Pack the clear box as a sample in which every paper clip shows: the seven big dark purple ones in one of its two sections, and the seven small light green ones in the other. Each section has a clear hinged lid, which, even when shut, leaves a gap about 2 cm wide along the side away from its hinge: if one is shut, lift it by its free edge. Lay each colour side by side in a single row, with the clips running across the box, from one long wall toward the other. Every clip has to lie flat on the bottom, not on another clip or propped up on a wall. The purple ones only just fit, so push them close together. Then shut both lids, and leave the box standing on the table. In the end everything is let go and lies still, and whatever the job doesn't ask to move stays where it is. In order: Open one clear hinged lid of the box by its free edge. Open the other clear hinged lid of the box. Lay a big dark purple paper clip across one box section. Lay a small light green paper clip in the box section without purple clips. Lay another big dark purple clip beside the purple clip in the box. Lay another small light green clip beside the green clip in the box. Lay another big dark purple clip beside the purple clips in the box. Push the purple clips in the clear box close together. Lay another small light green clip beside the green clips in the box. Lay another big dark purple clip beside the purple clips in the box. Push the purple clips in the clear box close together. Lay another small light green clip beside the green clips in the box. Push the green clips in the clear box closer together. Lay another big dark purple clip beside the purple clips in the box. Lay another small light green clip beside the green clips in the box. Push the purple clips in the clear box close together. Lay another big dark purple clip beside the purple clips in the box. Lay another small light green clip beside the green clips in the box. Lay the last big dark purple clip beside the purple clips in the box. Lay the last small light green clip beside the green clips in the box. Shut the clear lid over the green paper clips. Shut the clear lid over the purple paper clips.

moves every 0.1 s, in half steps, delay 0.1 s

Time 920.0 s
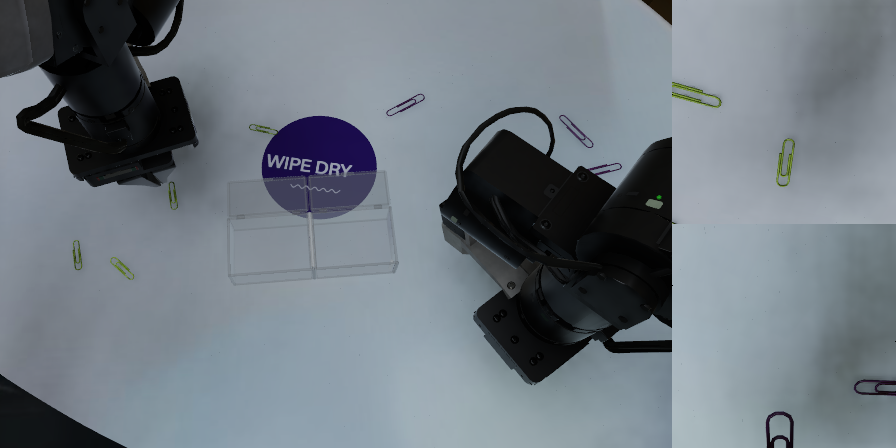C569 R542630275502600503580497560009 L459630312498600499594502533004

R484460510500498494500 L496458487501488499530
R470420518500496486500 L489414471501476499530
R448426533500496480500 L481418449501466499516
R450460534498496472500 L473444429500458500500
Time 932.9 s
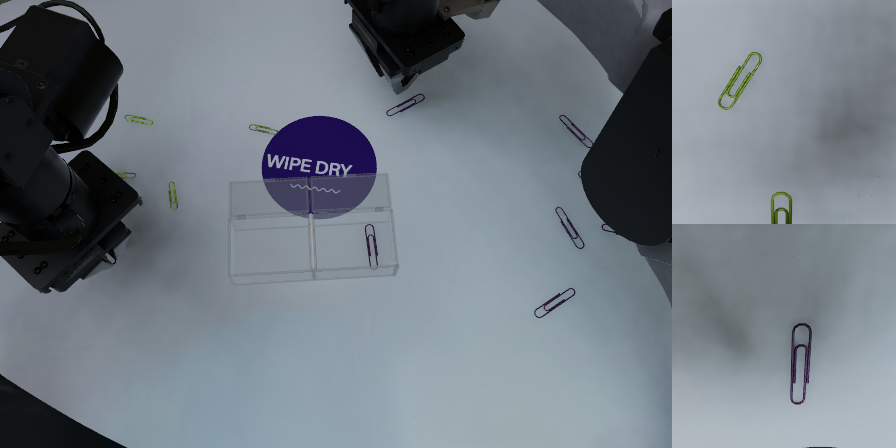C569 R516630341503600498554497416024 L450631292499600499565502576007

R503502497
R503504497
R509512497 L510472502500510506500
R514522498499502499500 L518444502500518511500
R520528498 L524422502500526514500
R520538503 L541434497495536521500
R514544512 L550458486489540529500
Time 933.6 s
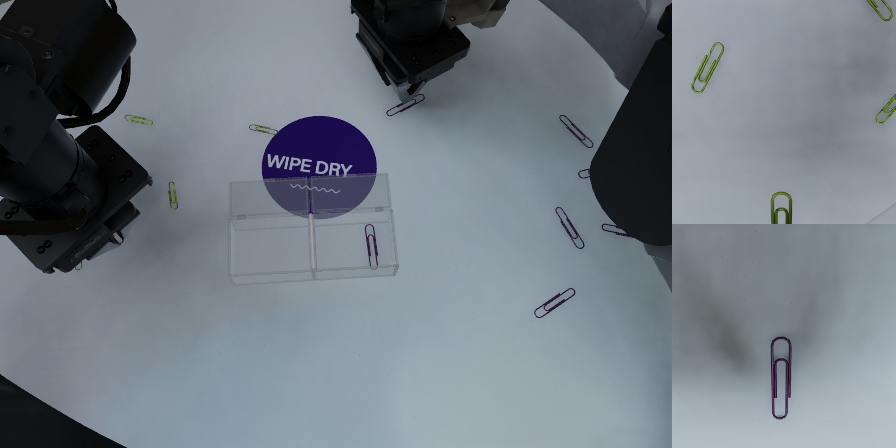C569 R518632340505600495553493415024 L454623295498600504570499571007

R507546513506502503500 L557484482484544535500
R498544513506500503500 L557502484482544539500
R495538513507500504500 L553506489482544534500
R496536510506500503500 L553504491485546525500
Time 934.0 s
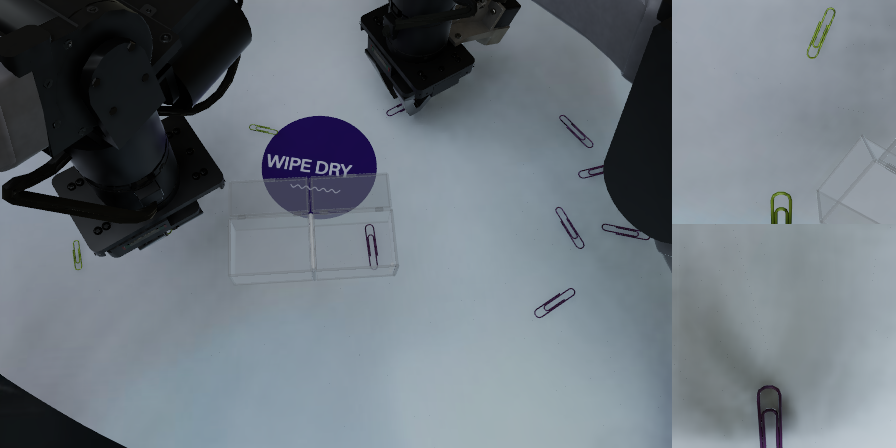C569 R520638340505600495552493415024 L467619295489599503584508554007

R497528506 L555506494485548519500
R498518507 L552510494485548517500
R498514504 L537512492487538515500
R501512501 L521524491487534515500
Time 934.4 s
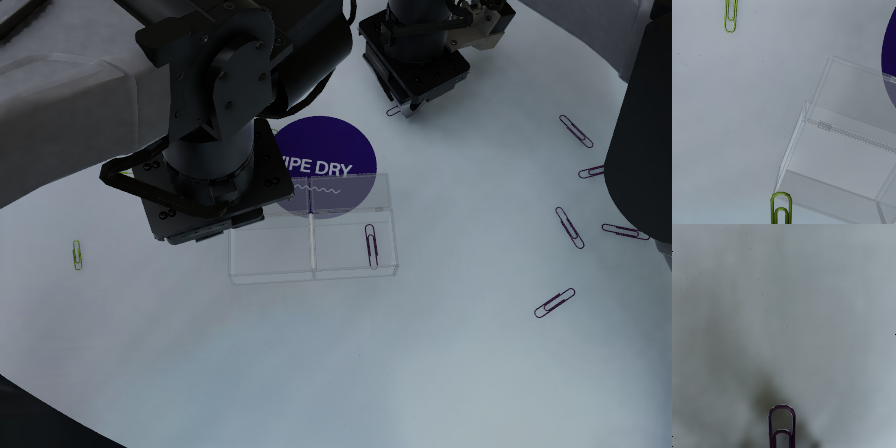C569 R519641341504600497552495415024 L478619296486599503593512535007

R503512500 L512532489487532515500
R503512500 L510536490487532515500
R503512500 L513536493490530512500
R503510500 L510526496494522511500
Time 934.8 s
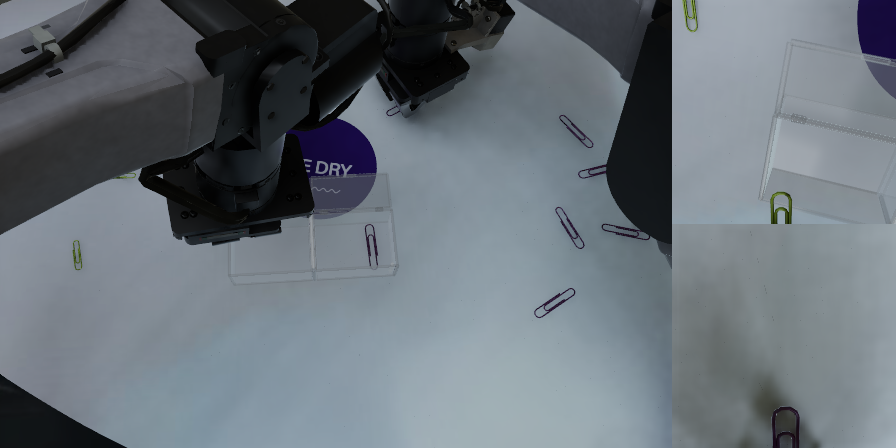C569 R519641341504600498552496415024 L480622295484599501596516522007

R503510500 L509526497496522510500
R503510500 L506528500496522507506
R503510500 L504534502494524508500
R501510499 L501540499494526508500
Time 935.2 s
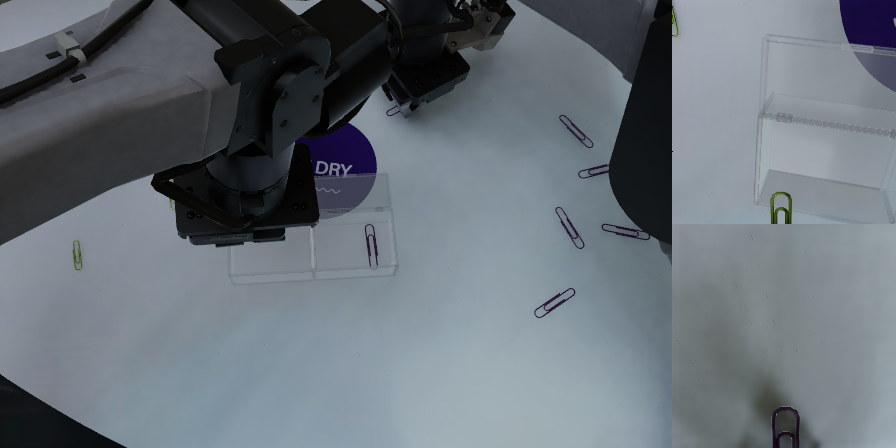C569 R519641341503600498552496415024 L481623295484599501598516513007

R503510500 L499544496493526510500
R503510500 L497542494494522511500
R501510499 L497534494494516511500
R501510499 L497530494494512511500
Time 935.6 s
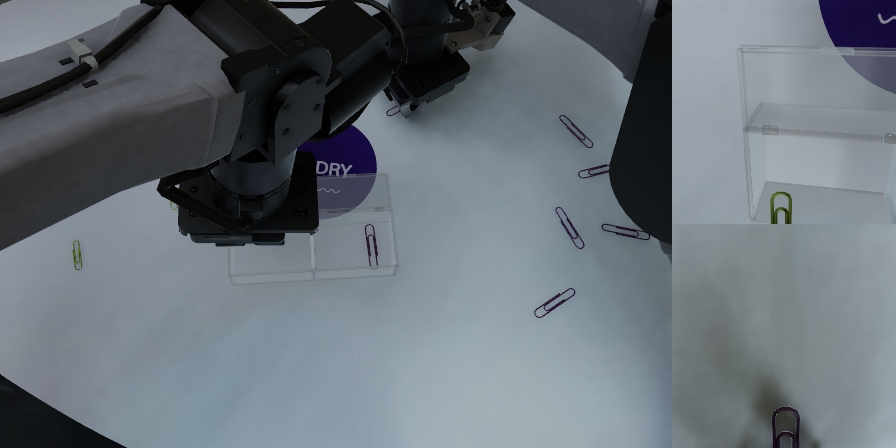C569 R519641341503600498552497415024 L482626295484599502599516505007

R501510499 L497528494494508511500
R501508499 L496526493494508511500
R501510499 L496526493496506510500
R501510499 L497520494497506508500
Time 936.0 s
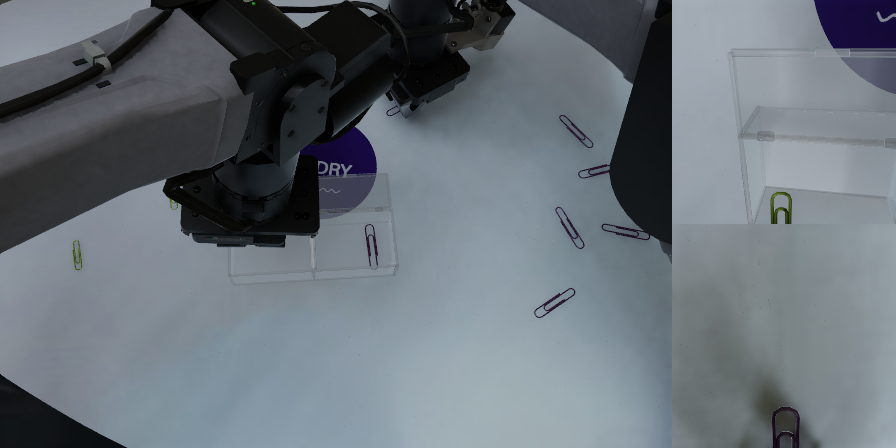C569 R519641341503600498552497415024 L482627295483598501598517502007

R501510499 L497512497498504507500
R503510500 L497504500
R501508499 L497502500
R501508499
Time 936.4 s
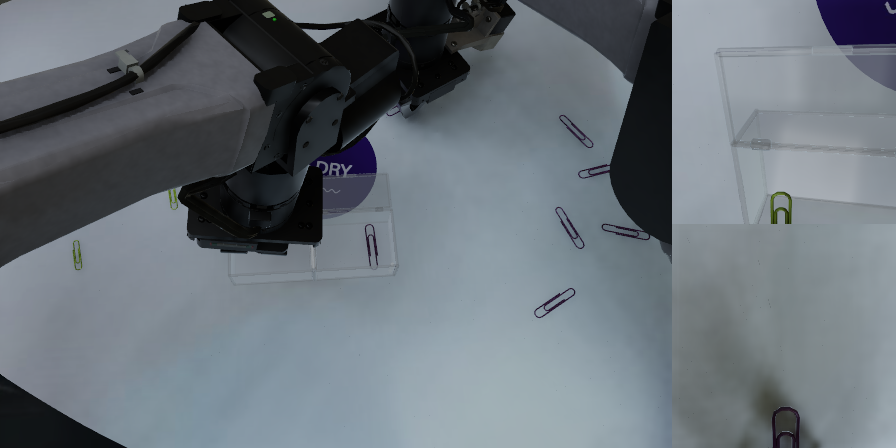C569 R519641341503600498552497415024 L481629295480598500598520500007

R501508499
R501508499
R503508500
R500508500
R501508499
R501508499499500499483 L499510499
R501506499499500499483 L496522498497498500500
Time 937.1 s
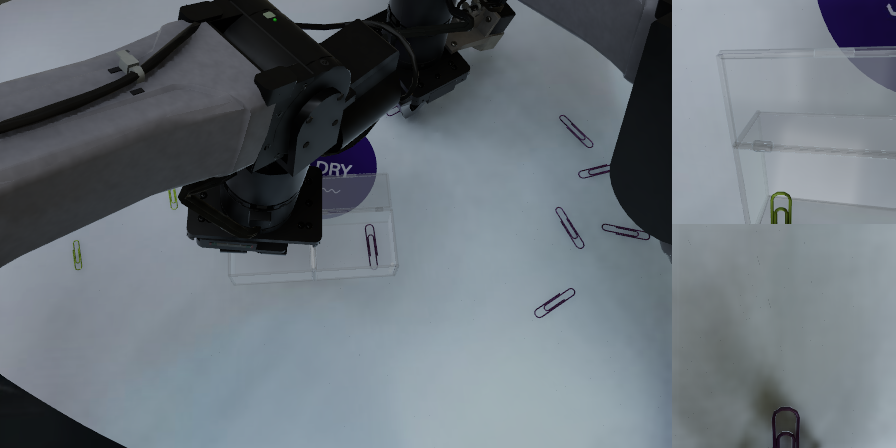C569 R519641341503600498552497415020 L481630295479598500598521500007

R500506500500500500492 L493534498
R500506500 L492544500499494499500
R500492500 L493544501500492497500
R501476499 L498540504503490497500
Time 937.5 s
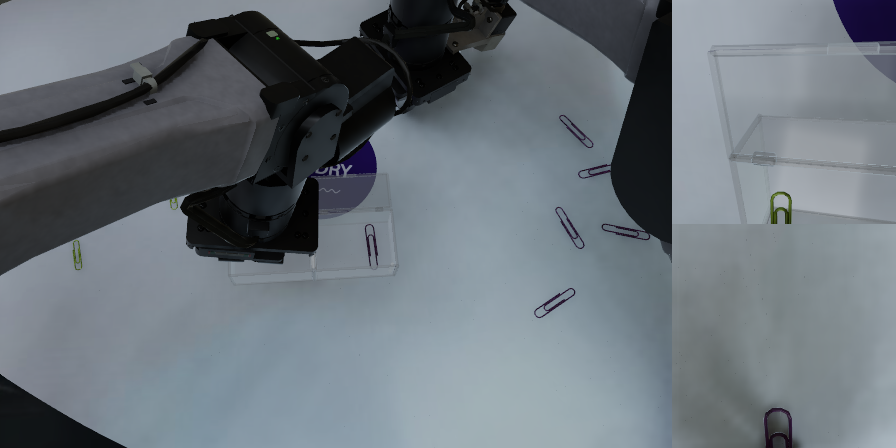C569 R519641341503600498552496415009 L480634294478597499597522499007

R500462500 L503530509504492496500
R499452501 L503522509503492494500
R499442501 L503516509503492494500
R503444494 L501512504502492496500
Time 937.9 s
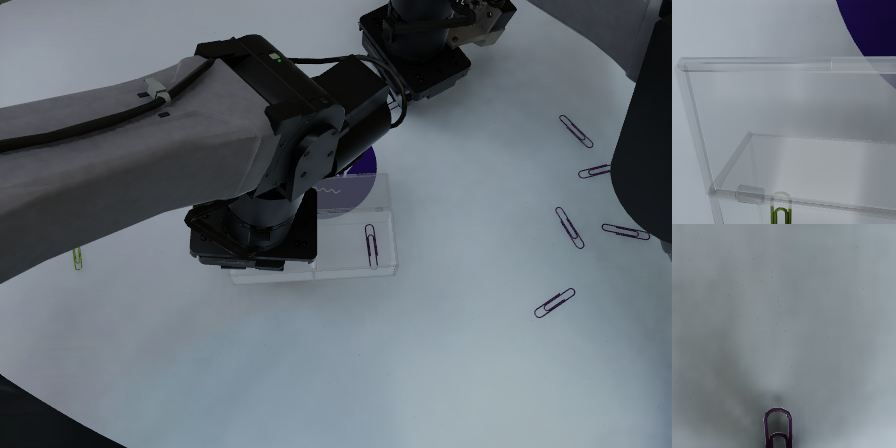C569 R519639342502600499552498415009 L480637294478598499598522500007

R506448489 L501512504501492499500
R507454485494500494500 L498512504500492497500
R506454486496500496500 L497512503500492497500
R506456486496498496500 L499510501500492497500
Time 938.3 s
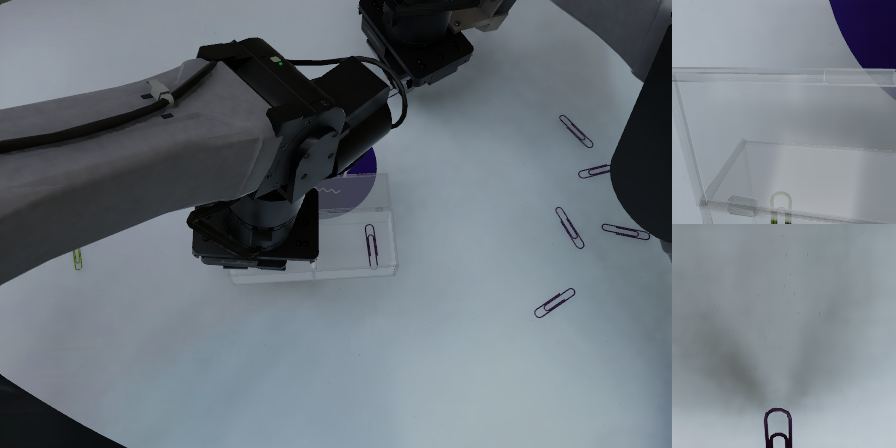C569 R519635343502600500552499415009 L480638294479598500598521501007

R507464485496498496500 L499512501500492497500
R506470486496500496500 L497514503500492497500
R505474487 L499514501500494497500
R505474487 L499512501500494497500
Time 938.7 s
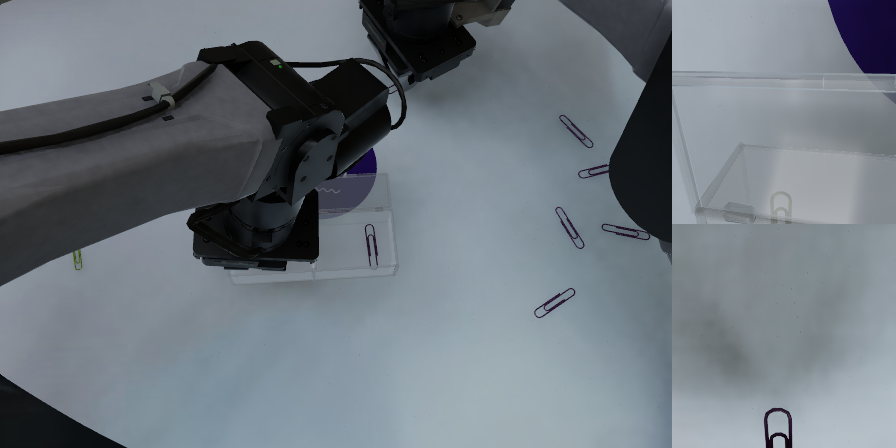C569 R519633343502600499552498415009 L480639294479598500598521501007

R503474489 L499510501500494497500
R503474489 L497510503499494499500
R503476489 L497508503499494499500
R503486489 L499508501499494499500
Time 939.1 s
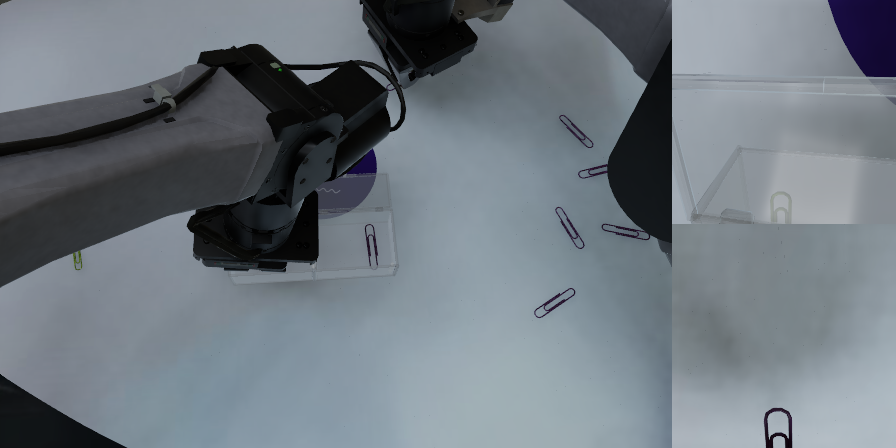C569 R519631343502600499552498415009 L480639294479598500598521501007

R503494489 L499506501500494497500
R503494494 L499504501500494497500
R500496500
R499496501
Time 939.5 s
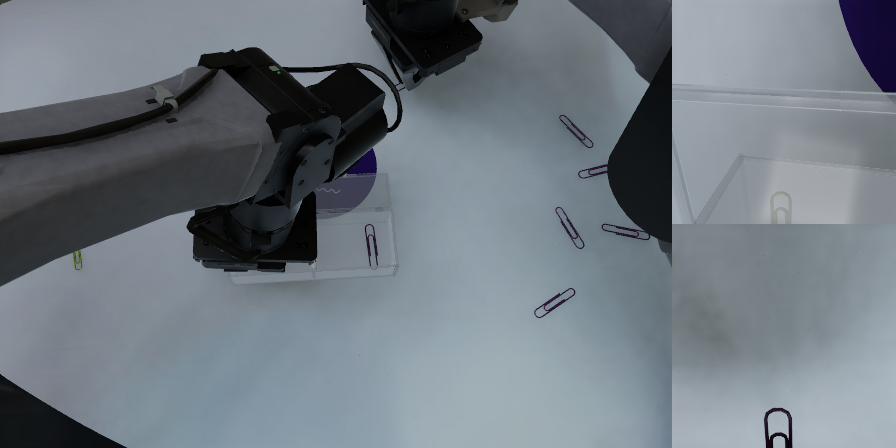C569 R520630341504600497552495415009 L480640294479598500598521503007

R497496503
R498496504
R498496504
R500498503
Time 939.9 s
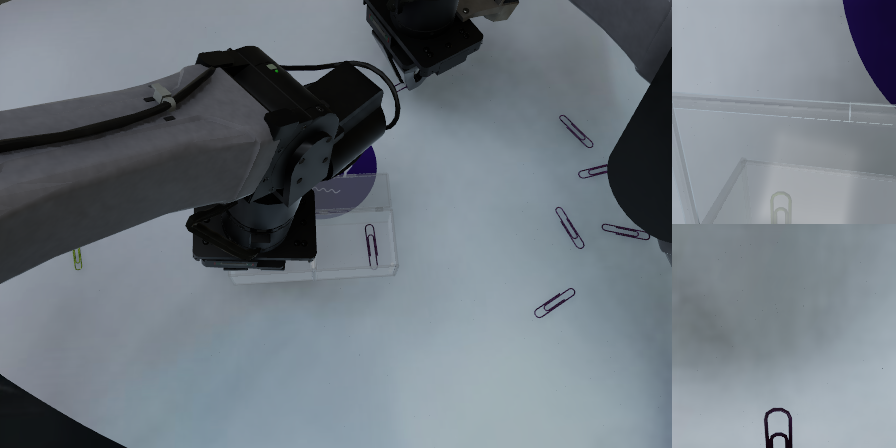C569 R520630342504600498552496415009 L480640295479598500598521504007

R500500500
hold
hold
L500498500500500500514
L500498500500500500506
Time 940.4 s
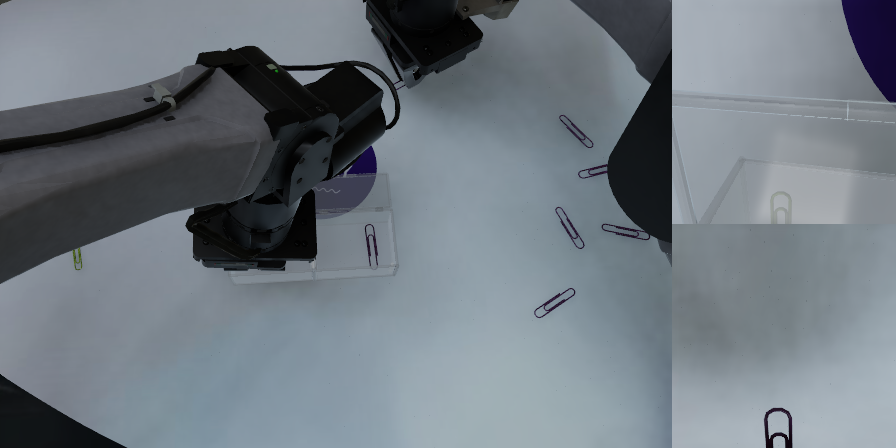C569 R520630342504600498552496415009 L480640294479598500598521504009

hold
hold
hold
hold
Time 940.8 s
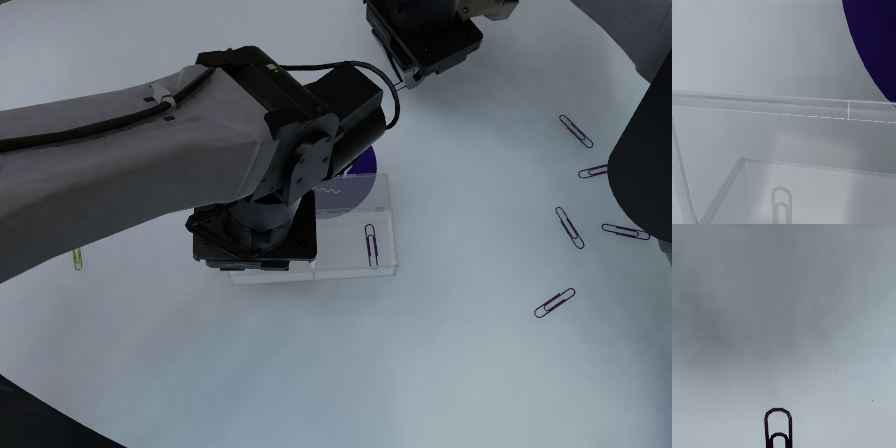C569 R520630341504600497552495415009 L480640294479598500598521504013

R497498503
R497496503
R497496503
R498496504 L503486500
R498496504 L506472500
R497496503 L508442500
R497496503 L511414500
R497496503 L510410499
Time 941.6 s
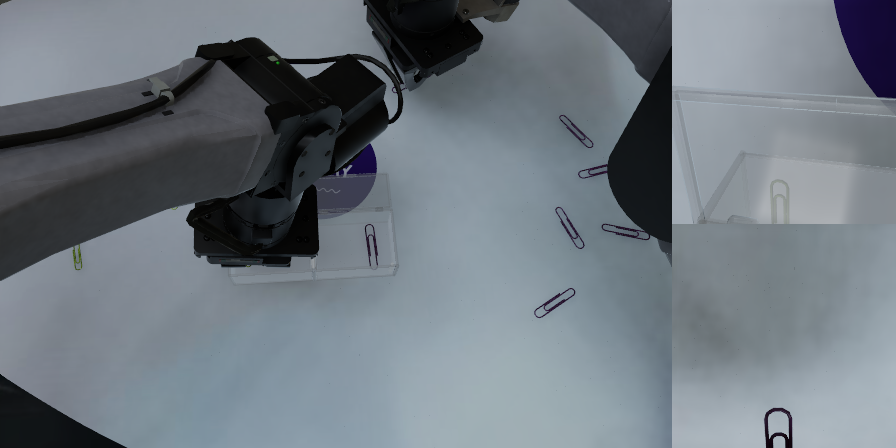C569 R520630341504600497552495415009 L481638295480598500598520505013

R499496501 L504402490
R499496501 L499394484
R499496501 L496410484
R495468491501496504500 L485434490499500499509
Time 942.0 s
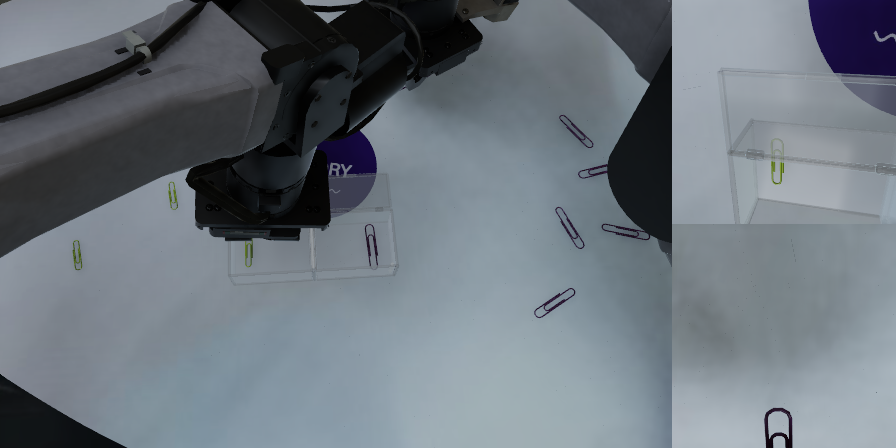C569 R520630342504600497552496415009 L483627297480598500598520506013

R489442480500490508500 L469458494499496496509
R485414470500486511500 L462470501499496490505
R485418470498488510500 L466476502500496492500
R477426447497484514500 L453482514500498489500
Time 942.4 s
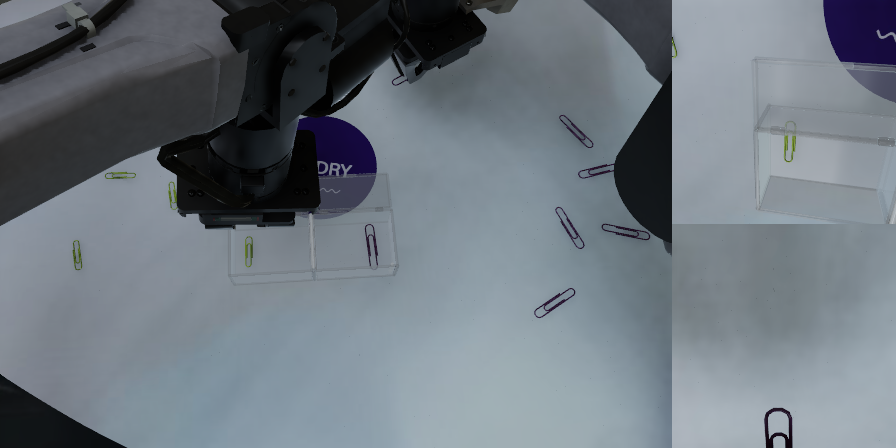C569 R519625342502600500553498415009 L480622298483599499598517509021

R471444423493480515500 L446484527503500483500
R471460417490480512500 L444486531505500482500
R459472423494478517500 L442484541508500479500
R454488428497478520500 L448486547509502478500
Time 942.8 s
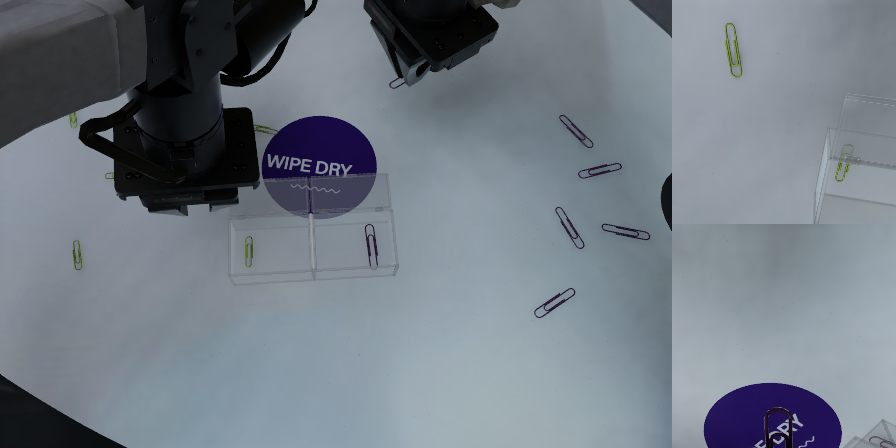C569 R517616333499600499558500418009 L470621301488599497598513515021

R461498435495480518500 L457488541508504479500
R451494434499480523500 L461514537507502485500
R445492431502478526500 L470536532509502489500
R453492442502482523500 L484532524509504492500
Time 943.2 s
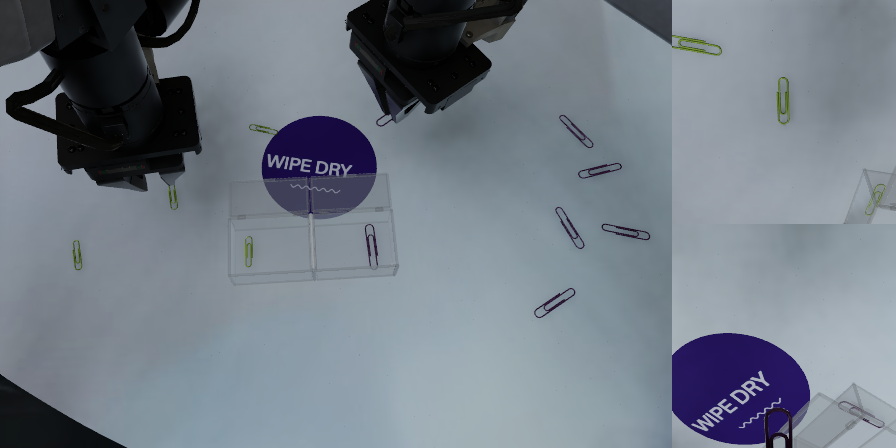C569 R514617322494600497564501423009 L461623307494600496598506520021

R449488441502480520500 L498530521509500492500
R446490438504480516500 L508530520510498493500
R459496445501482510500 L510528513509498495500
R456506437500482508500 L508518512506500494500
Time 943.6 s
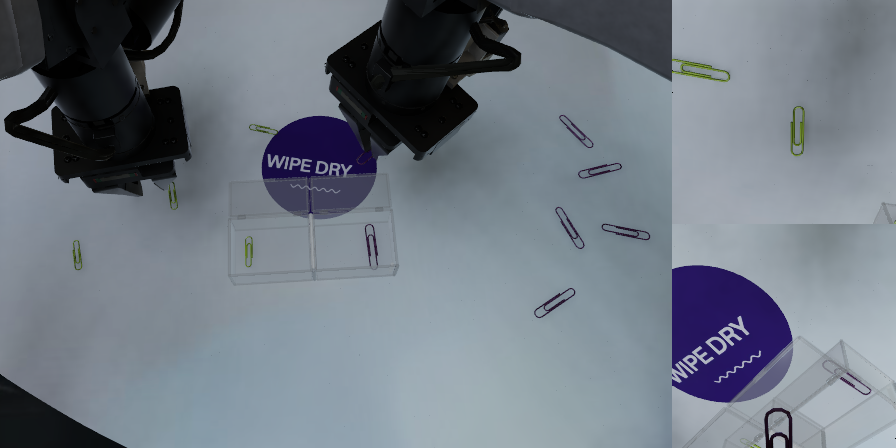C569 R509616312490599498570506429009 L458628308496600498598504522021

R459512437501482510500 L508508514506500494500
R466516444500486508500 L508504512504500496500
R467524454500486508500 L505504509
R470528471501488510500 L504504507
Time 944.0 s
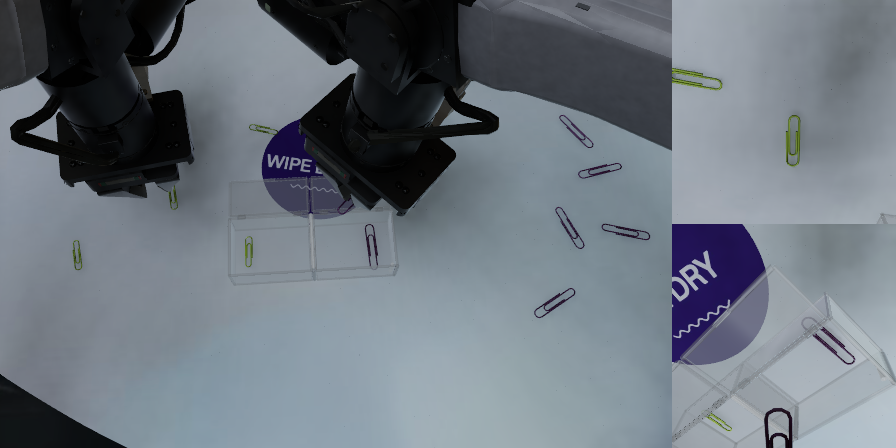C569 R505619303489599498576507435009 L459629309497600499598503522021

R475534477500490508500 L504504507
R476530478500490508500 L503504503
R475522482501490510500
R479512487501492510500
